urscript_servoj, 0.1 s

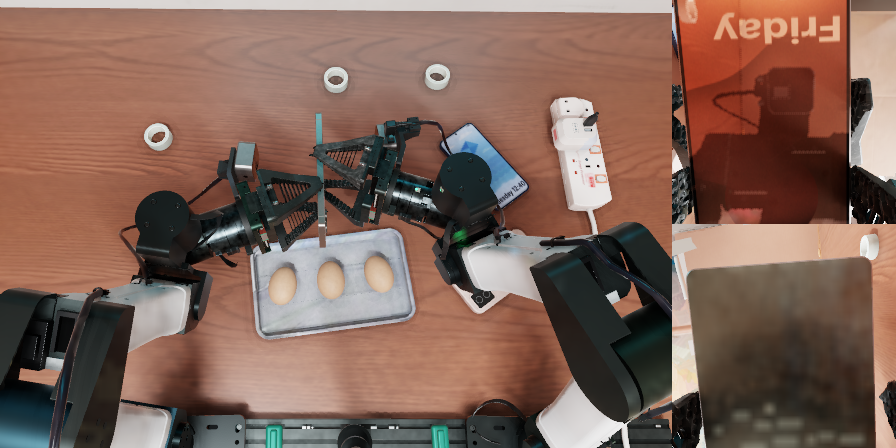R joints 26 108 40 68 -47 93, 343 46 181, 30 95 -3, -6 -1 -100, 93. L joints -10 94 22 72 60 -91, 302 57 184, 36 -93 -1, 2 -1 100, 78. Camera 64 35 785, 32 -1 -95, 0 -100 1
servoj([0.4516, 1.8917, 0.6918, 1.1790, -0.8259, 1.6171]) # right
rq_move(8) # right
servoj([-0.1739, 1.6340, 0.3793, 1.2624, 1.0509, -1.5943]) # left
rq_move(47) # left

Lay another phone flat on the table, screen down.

servoj([0.4516, 1.8923, 0.6909, 1.1813, -0.8259, 1.6171]) # right
rq_move(35) # right
servoj([-0.1739, 1.6340, 0.3793, 1.2614, 1.0509, -1.5943]) # left
rq_move(62) # left
